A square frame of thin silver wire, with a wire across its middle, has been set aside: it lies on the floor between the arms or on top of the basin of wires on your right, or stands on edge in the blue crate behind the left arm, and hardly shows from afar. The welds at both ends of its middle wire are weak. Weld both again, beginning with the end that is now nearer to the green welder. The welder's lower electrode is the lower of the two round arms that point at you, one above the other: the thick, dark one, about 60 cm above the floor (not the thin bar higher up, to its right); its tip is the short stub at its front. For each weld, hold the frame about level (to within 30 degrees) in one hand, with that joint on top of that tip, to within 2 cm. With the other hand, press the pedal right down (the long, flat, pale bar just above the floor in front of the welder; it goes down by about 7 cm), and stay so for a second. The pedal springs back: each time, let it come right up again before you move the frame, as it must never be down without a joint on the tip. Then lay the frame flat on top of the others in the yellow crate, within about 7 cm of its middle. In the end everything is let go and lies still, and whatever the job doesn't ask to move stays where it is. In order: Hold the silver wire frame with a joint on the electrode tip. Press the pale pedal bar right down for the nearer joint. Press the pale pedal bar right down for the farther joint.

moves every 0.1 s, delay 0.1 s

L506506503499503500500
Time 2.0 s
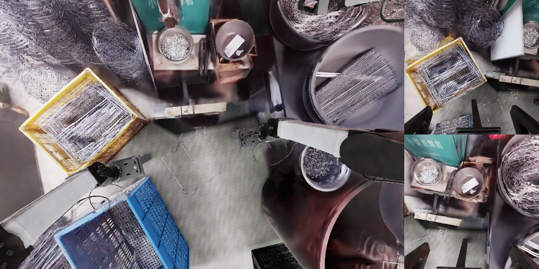C585 R569565324490589545597499524095 L398568280492591541596496526094

L512513506499507500500
L520523509498512501500
L526526512499515502500
L520516510501513502500
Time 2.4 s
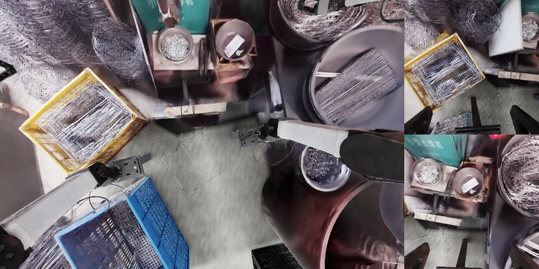C585 R569565324490589545597499524095 L402574281497593537598495520094

L520515511503513503500
L522517512503515504500
L528523511502517504500
L529524511501518504494
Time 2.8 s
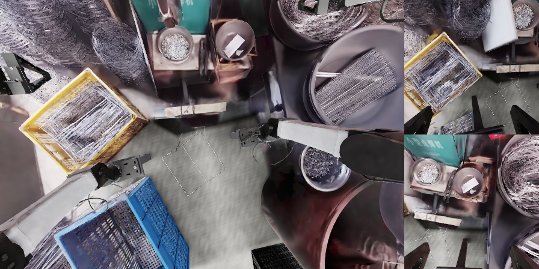C585 R569565324490589545597499524095 L410583283502594535600496506094

L528523511502518504494
L528522511502518504500
L529523509502518504500
L529524509502518503500
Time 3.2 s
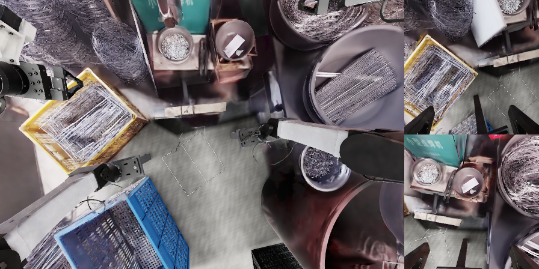C585 R569565324490589545597499524095 L419593285507595531599497487089

L529525508502517503500
L529526507502518503495
L530527506502518503495
L530528505501518503500
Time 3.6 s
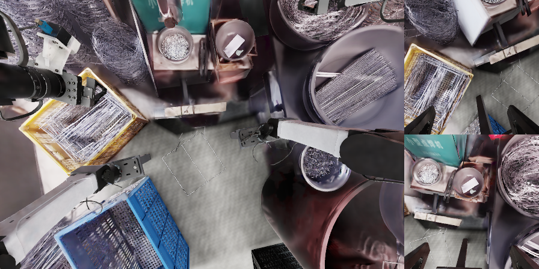C585 R569565324490589545597499524095 L429602286511595528595499469086

L531529504501518503500
L531529503501518503500
L530529502501518503500
L531529501501518503500
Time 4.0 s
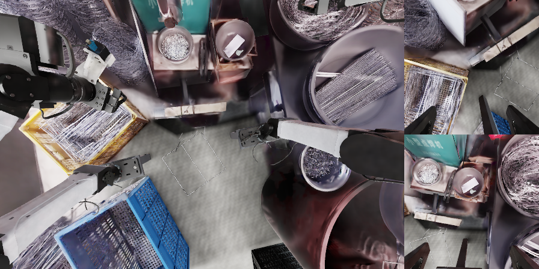C585 R569565324490589545597499524095 L439611285514596524588500452085

L531530499501518503500
L531529498501518503500
L530529496501518503494
L531529496502518503494
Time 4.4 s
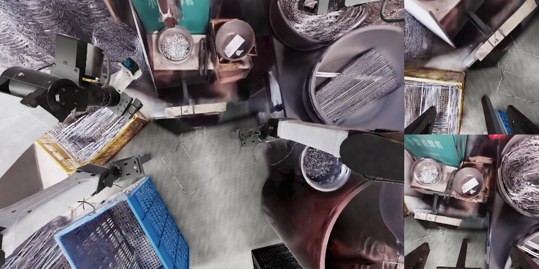C585 R569565324490589545597499524095 L449621283515597519577501436083

L530530494501518503500
L530530493501518503500
L530530492501518503500
L530530491502518502500
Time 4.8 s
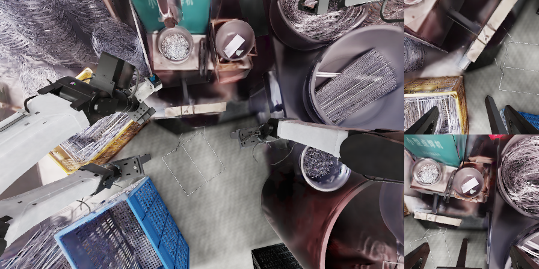C585 R569565324490589545597499524095 L458631280516598515564502423079

L529530489501518502495
L529531487501518502495
L529530487501518502500
L528530485501518503500
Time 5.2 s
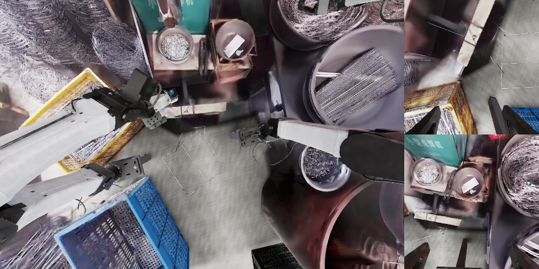C585 R569565324490589545597499524095 L467641276516598511549502413075

L527530484502518503500
L526530483502518502500
L525531481501518502500
L525531481501518502500
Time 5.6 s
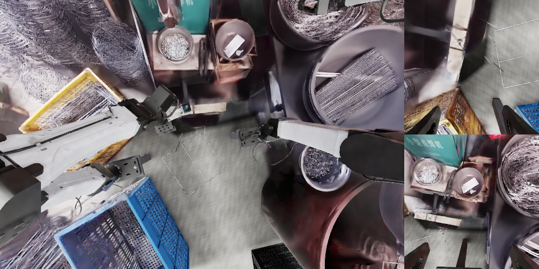C585 R569565324490589545597499524095 L476650270515599507531502405075

L524531480501518503500
L523531478501518503493
L522531477501518503493
L522531477501518502500
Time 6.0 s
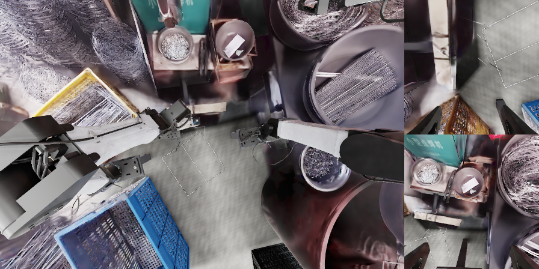C585 R569565324490589545597499524095 L483660263512599504513502401070

L522530477501518502500
L523530477502518501500
L524529478502518501500
L524528477502518501500
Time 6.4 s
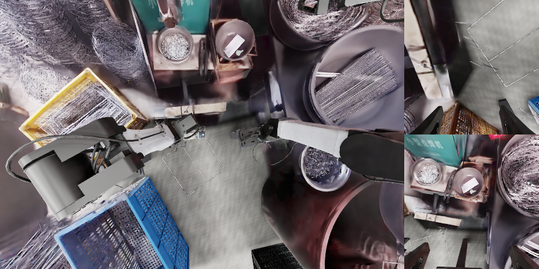C585 R569565324490589545597499524095 L488671254509600501495501400068

L523529476502518501500
L521529474502518501500
L518530472501518502494
L516530472501518502494
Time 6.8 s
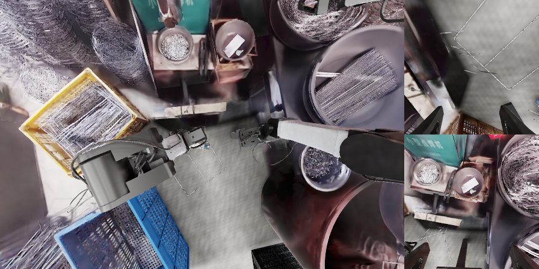C585 R569565324490589545597499524095 L494680246507600500476502403067

L515530472501518502500
L513531470501518502500
L511532469501518503500
L510532468501518503500
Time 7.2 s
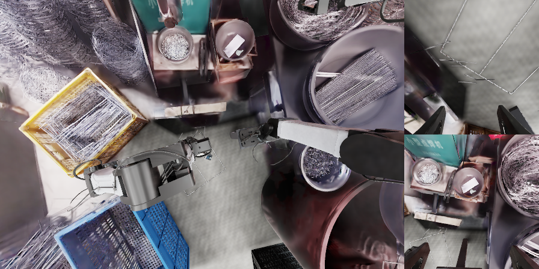C585 R569565324490589545597499524095 L499689236505600499459501409063

L508532468501518503495
L505532467502518503495
L503532467502518503500
L501532467502518504500
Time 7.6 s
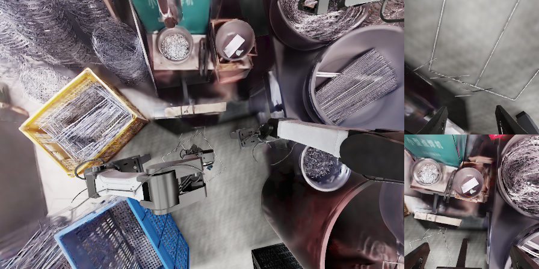C585 R569565324490589545597499524095 L503699226503600499443501418059

L499532468501518504500
L498530470501516504500
L495523479501512504500
L494520483501511504500
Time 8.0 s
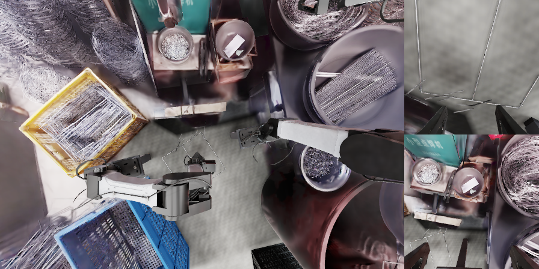C585 R569565324490589545597499524095 L505708216501600499429500429059

L493517485501509504500
L493517486502509504500
L491516486502509504500
L491515489501508504500
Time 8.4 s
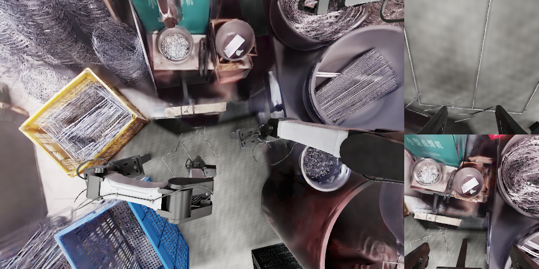C585 R569565324490589545597499524095 L506712211501600500424501436059

L491511494501505504500
L491510496501504504494
L490510495501504504494
L490511493501505504500
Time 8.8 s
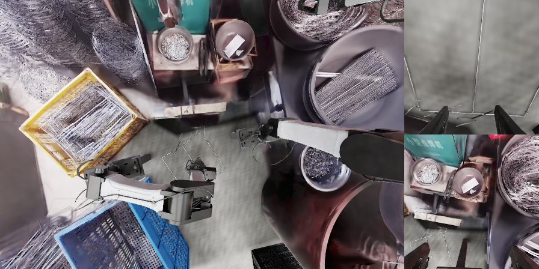C585 R569565324490589545597499524095 L506714209501600500421501439055

L488512492501506504500
L488512493501505504500
L490509496501504504500
L491507498501503504500
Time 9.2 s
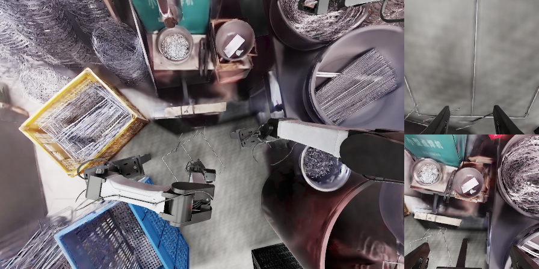C585 R569565324490589545597499524095 L506716206500600500419500441053

L492506499501502503500
L491506500501502504500
L490506500501502504500
L490506500501502504500
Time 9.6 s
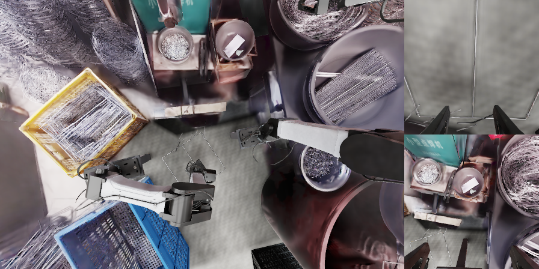C585 R569565324490589545597499524095 L506716206500600500419501442053

L489505500501502504500
L491503500501502503500
L495501500
hold
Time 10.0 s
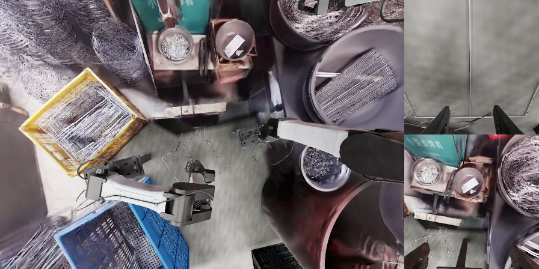C585 R569565324490589545597499524095 L504718206497600501418498443053

hold
hold
L501508500500499500478
L502516500500499500478
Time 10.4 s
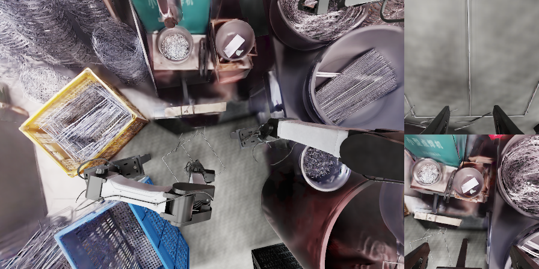C585 R569565324490589545597499524095 L504718206497600501417498444048

L502529500500499500488
L502535501
L502526500
L504522500
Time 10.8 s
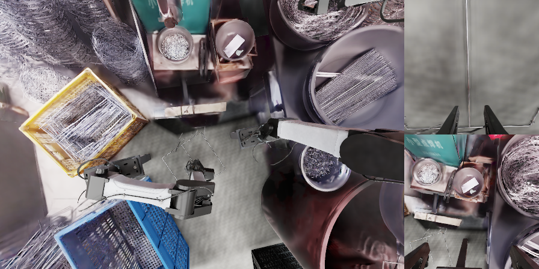C585 R569565324490589545597499524095 L503727206495600502417497444031

L507519500
L510520499499499496500
L506514500
L503511500
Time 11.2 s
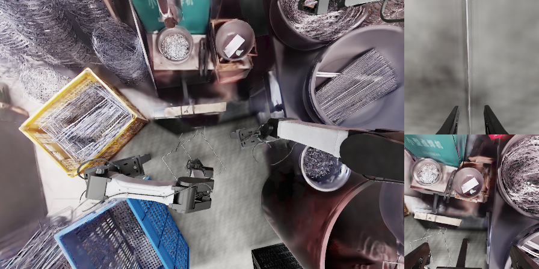C585 R569565324490589545597499524095 L503734206496600502417497444031

L505510500
L507509500
L506509500
L504509500
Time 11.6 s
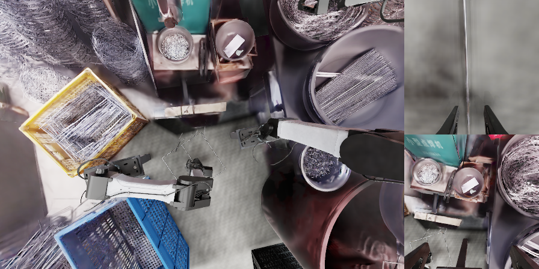C585 R569565324490589545597499524095 L503737206496600502417498444031

L505507500
L504506500
L504505500
L505505500
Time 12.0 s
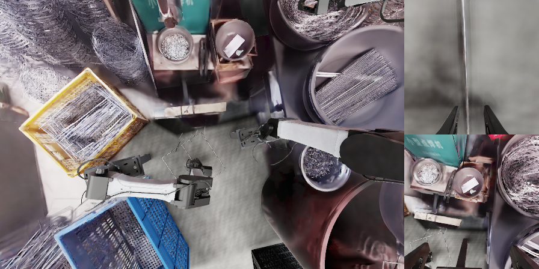C585 R569565324490589545597499524095 L503739206496600502417498444031

L505505500
L504503500
L504501500
L503501500
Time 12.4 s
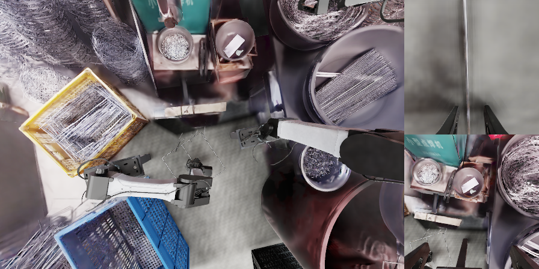C585 R569565324490589545597499524095 L504740206496600501417498444031

L503501500
L503501500
L503501500
L502501500
L502501501
L502501501
hold
L501501499
L501501499500500500469
L502501499500500500469
L498501500500500501488
L494501500
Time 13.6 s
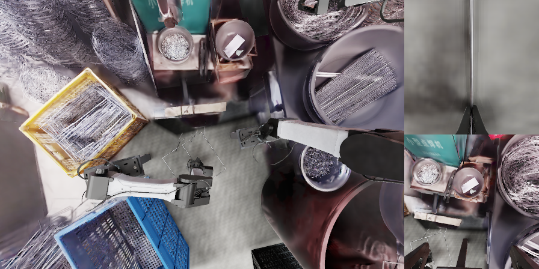C585 R569565324490589545597499524095 L506740206499600502417500444004

L494501500
L494501501
L494501501
L494501501
L494501500
L494501500
L493501500
L494501500
L494501501
L494501501
R499504499 L494491501
R498508499499499500500 L494481501500499502497
R497511498 L495467505499494502497
R495509498500498500500 L503453508499490501497
R495505499 L515456505499491498497
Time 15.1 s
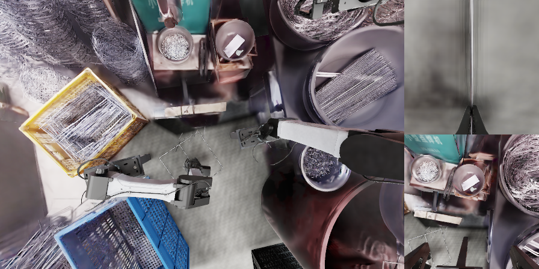C585 R569568324490590542597500524095 L500738207495600502418497443004

R495506499501498500500 L526456510499485495497
R494510498501497500500 L525458515499479495497
R493516497500497499500 L516458521499474497497
R492518497500496499500 L514457524499472497497
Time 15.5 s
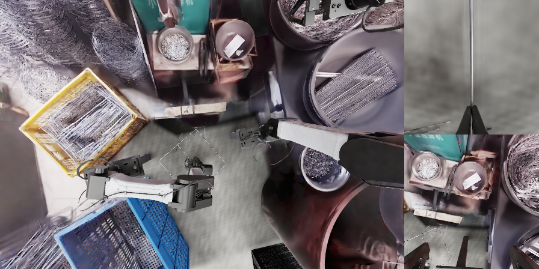C585 R568572323489591540597500526095 L502728211497600502427499431004

R492518497500496499500 L515457524499471496497
R492519498501497499500 L514457523499471496497
R492521497501496499500 L514457524500471496497
R491523497500496500500 L513457524500471496497
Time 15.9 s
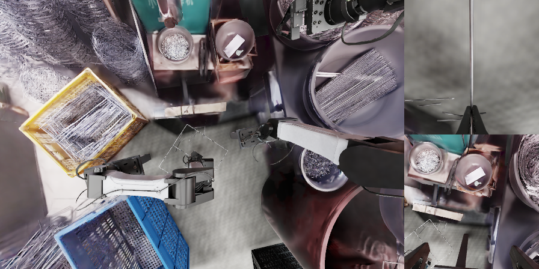C585 R566580321489592537596500529095 L503719218498600501449500414004

R491524498500496500500 L511457525500471496497
R490524498500496500500 L509457526500471497497
R490524498501496499500 L507458527500471497497
R491524498501496499500 L506458527500471497497
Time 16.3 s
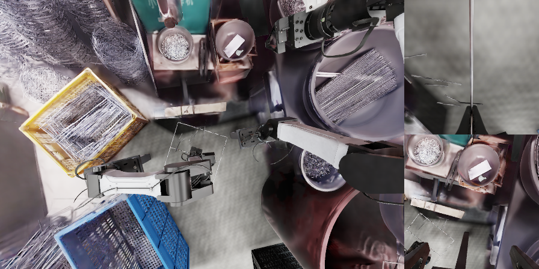C585 R563589319488594533594500533095 L504710225501600501475501403004

R491524498501496499500 L504458527500471497497
R492524498500496499500 L503458527500471497497
R491524498500496499500 L502458527500471497497
R492524498500496500500 L501458527500470497497
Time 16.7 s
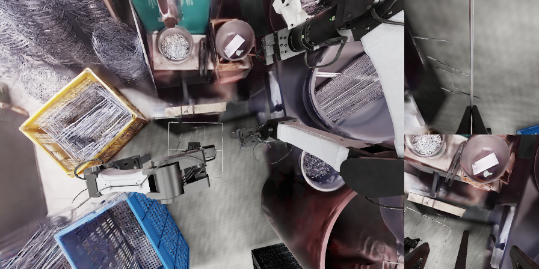C585 R561599317488595530593500537095 L504701233503600501503501400004

R491525497501496500500 L499458526500470497497
R491525497501496500500 L498459526500471497497
R490524497501495499500 L496459526500471497497
R491524498500495499500 L495459526500471497497
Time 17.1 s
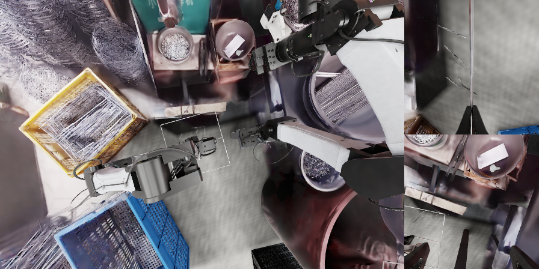C585 R559608315488596527591500541095 L503692240505600501532500405004

R492525498500496499500 L494459526500470497497
R492527498499496499500 L493459526500471497497
R492529497499496499500 L491460526500471498497
R492530497498496499500 L490460525500471498497
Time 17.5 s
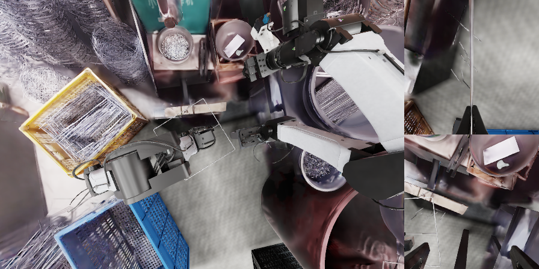C585 R557616313488596525589500545095 L502683247507600502557498418004

R493530497498496499500 L489460524500470497497
R492529497498495499500 L487460523500470497497
R492529497499495499500 L486460523500470497497
R492529496499495498500 L486460524500471497497
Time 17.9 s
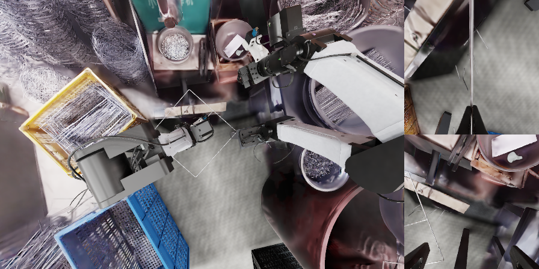C585 R555626311488597521588500548095 L499674254509600504578495437004

R492530496499495498500 L485460523500471497497
R493530497498495498500 L483460522500471498497
R493530497498496498500 L482459520500471498497
R493530497499496499500 L481459519500471497497
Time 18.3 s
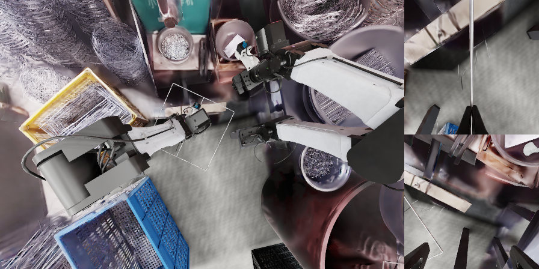C585 R553636308489598518585500552095 L497665261511599506592492462004

R493530496499495499500 L481458520500471497497
R493530495499495499500 L481458520501470497497
R493529496499495498500 L480458519500470497497
R493529496499495498500 L481456518501470496497
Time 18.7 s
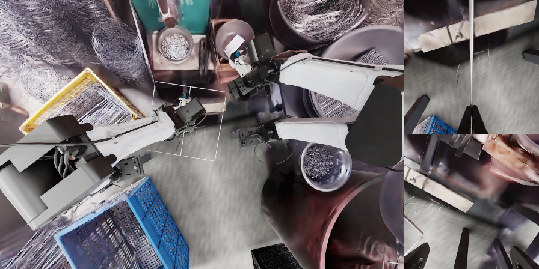C585 R552645306490598514583500555095 L492656266512599507599489489004

R493530496499495498500 L480453519502471496497
R494530495499495498500 L481451520502471495497
R494530495499495498500 L479449520502471495497
R494530495499495499500 L477449518502470495497
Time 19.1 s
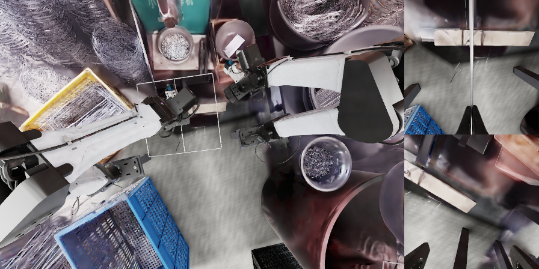C585 R550655304492599511581500559095 L487646271513599510598486517004

R494530495499495499500 L474448514502471496497
R494530495499495499500 L473447511502471496497
R495520497499496499500 L479458508502479497497
R495520497499496499500 L478458507502479498497
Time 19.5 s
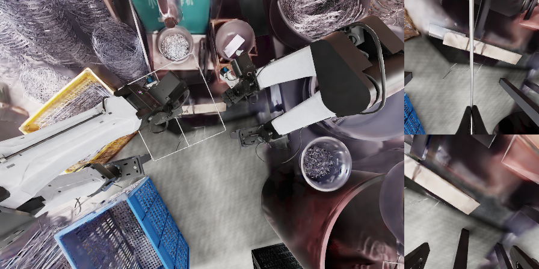C585 R549664302493599509578500562095 L481634275514598513588482543004

R496521496499496498500 L476457506502478498497
R497520494499496498500 L479461506502481498497
R497521493498496498500 L477456507504479497497
R497522495499496498500 L475453507503478497497
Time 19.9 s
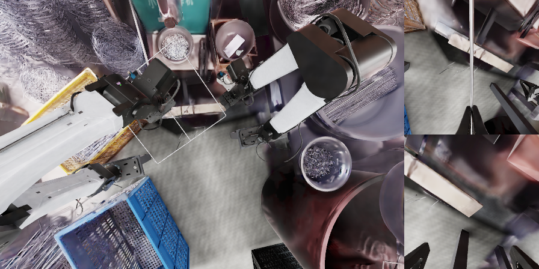C585 R548670301494600507576500565095 L477625277514598515578480559004

R498520494498497498500 L477460505503481498497
R497522494498496498500 L476456506504480497497
R496523496499496499500 L474454505503478497497
R496519497499496499500 L477460504503482498497
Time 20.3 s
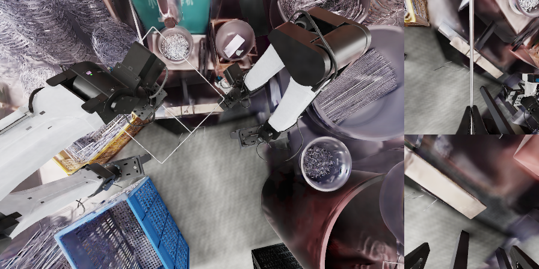C585 R547676299495600505575500567095 L472616280513597518565478573004

R497522495498496498460 L477456507504479497497
R496523495498496498460 L476456506503477497497
R496529494498495497460 L473452511503474496497
R498530492497495497460 L472450515504472496497
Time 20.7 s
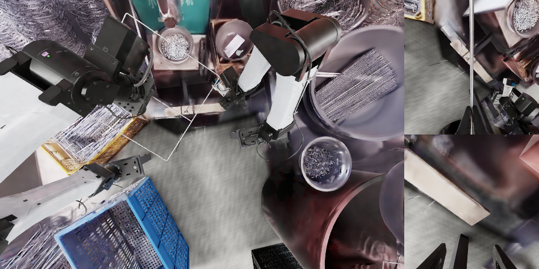C585 R546683299496600504573500569051 L468606284513597521548475584004

R499529492498496498460 L472454518503471496497
R499528493498496498472 L473460520501471497497
R500526493499496498489 L473468525499471498497
R500524494499497498500 L473474527498471498497
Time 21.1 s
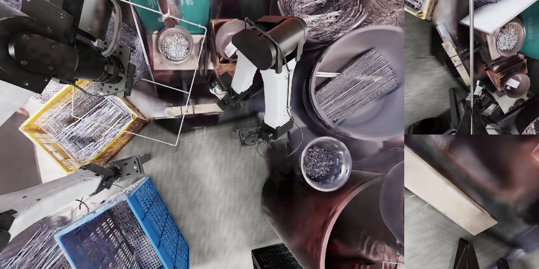C585 R545692298497600503571500571000 L462593293513595527522470593004

R501516494499498498500 L479482516499479500497
R502514494498498498500 L479482516500480500497
R502514494498498498500 L478480519500479499497
R504513492497498498500 L480480519501482499497
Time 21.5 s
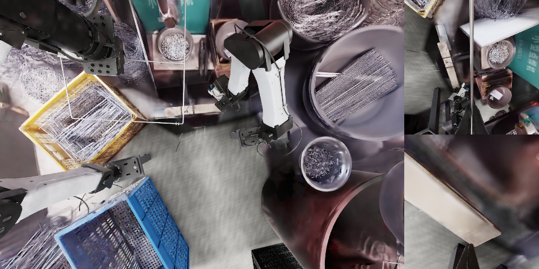C585 R544697299497600504570499572000 L458590302509596527500473596004

R506514489497498498500 L478484522501483500497
R506512489497498498500 L481489518500486500497
R505512489497498498500 L483490519500487500497
R505509491497498498500 L485491513501490501497
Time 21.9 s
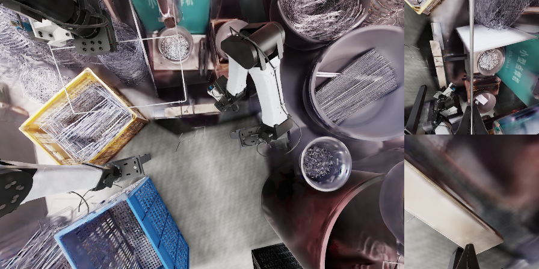C585 R544700299497600504570499572000 L454587312506596528484473595004

R504508491497498498500 L487492508501493501497
R505507491497498497500 L489492506501495502497
R506507490497498497500 L489492507501495502497
R506507489497498497500 L490493507501496501497
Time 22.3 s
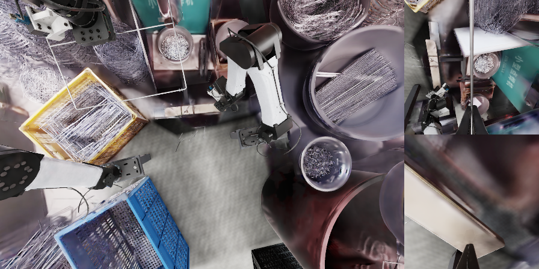C585 R544702299496600505569499572000 L452588317505596528478474594004

R506507488497498497500 L490493504501497502497
R506507488496498497500 L489495502501497502497
R506507489496499497500 L488498501501497502497
R506507490497499498500 L487500501501498502497
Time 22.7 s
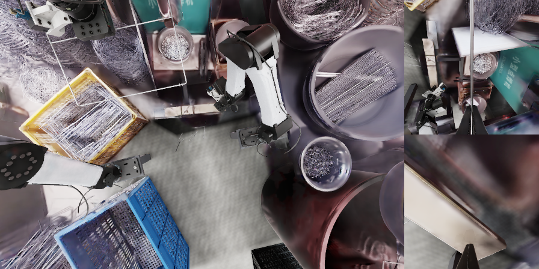C585 R543702299496600505569499572000 L452588319505596528477473594004

R506507488496499497500 L487501501501498502497
R507506488496499497500 L489501500
R507505489496499497500 L491500498500499503497
R507505488496499497500 L491500498500498503497
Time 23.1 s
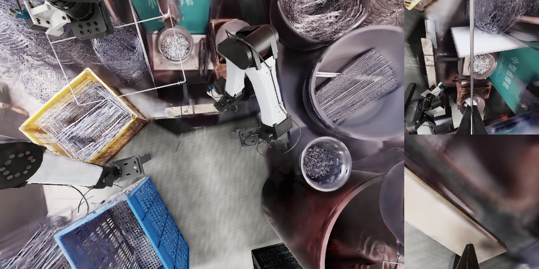C585 R543703299496600505569499572000 L451589320506595529476473593004

R507505488496499497500 L491500497500498503497
R506504489497499497500 L491500497500498503497
R504502492497499498500 L491500497500498503497
R503501495 L491499497500498503497
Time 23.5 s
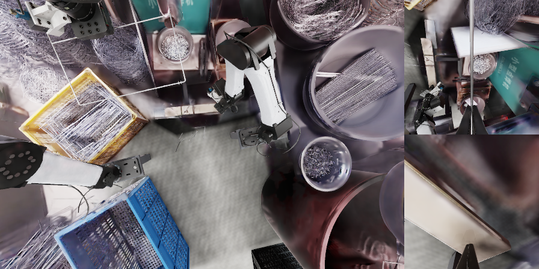C585 R544704297498600503569499573000 L451589320506595529476473593004

R502500497 L491497497500499503497
L493496497
L495496496
L499496497
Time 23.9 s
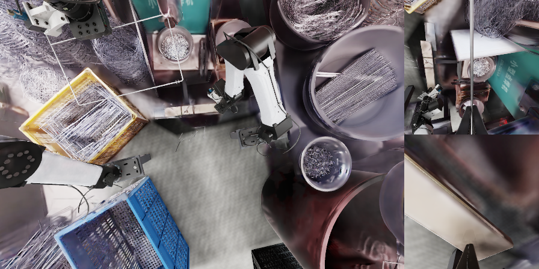C585 R545704296499600502568500573000 L448590320504596529475473593004

L502496497
L502496497
L503496498
L504497499
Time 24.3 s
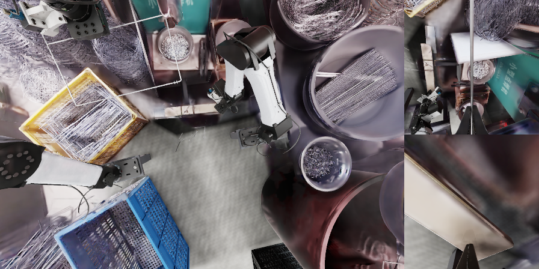C585 R545704296499600501568500573000 L447590320501596528475473593004

L505497500
L505497501
L505497501
L504497501
